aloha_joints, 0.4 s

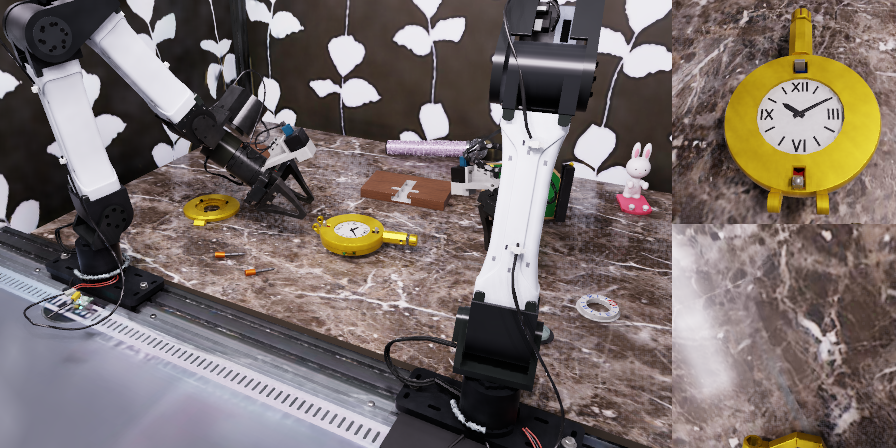R joints 9 107 73 -55 -12 -63, 327 -218 48, -4 22 -98, 94 -32 -11, 21. L joints -18 82 29 6 39 42, 266 103 67, 29 -75 -59, -95 -29 -9, 47. Camera -500 -400 527, 76 44 -48, 49 -87 -1
[-0.319, 1.436, 0.508, 0.099, 0.672, 0.740, 0.50, 0.150, 1.873, 1.273, -0.968, -0.217, -1.091, 0.22]

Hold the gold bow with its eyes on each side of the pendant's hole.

[-0.319, 1.436, 0.508, 0.099, 0.672, 0.740, 0.52, 0.127, 1.879, 1.338, -1.051, -0.062, -0.994, 0.21]
